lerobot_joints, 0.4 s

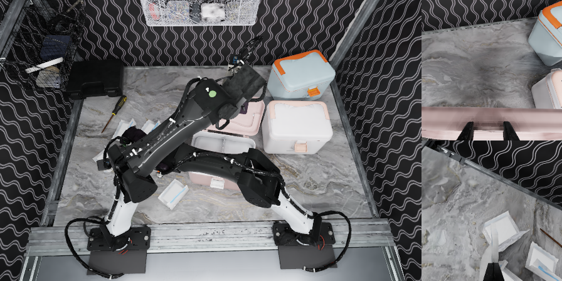R joints 67 134 114 -18 -12 -40, 215 301 142, 11 80 -59, 89 18 41, 1. L joints -55 120 136 -68 -30 -33, 363 -60 294, 71 -13 -69, -19 -98 -1, 31. Camera -99 17 897, 46 -2 -89, -3 -100 1
{"right_j1.pos": 67.5, "right_j2.pos": 133.6, "right_j3.pos": 113.7, "right_j4.pos": -17.6, "right_j5.pos": -11.6, "right_j6.pos": -40.0, "right_grip.pos": 1, "left_j1.pos": -54.5, "left_j2.pos": 120.2, "left_j3.pos": 135.6, "left_j4.pos": -68.3, "left_j5.pos": -30.3, "left_j6.pos": -33.4, "left_grip.pos": 32}

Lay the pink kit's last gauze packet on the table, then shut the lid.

{"right_j1.pos": 70.5, "right_j2.pos": 135.3, "right_j3.pos": 101.9, "right_j4.pos": -6.0, "right_j5.pos": -9.0, "right_j6.pos": -35.1, "right_grip.pos": 0, "left_j1.pos": -54.5, "left_j2.pos": 120.2, "left_j3.pos": 135.6, "left_j4.pos": -68.2, "left_j5.pos": -30.3, "left_j6.pos": -33.4, "left_grip.pos": 28}
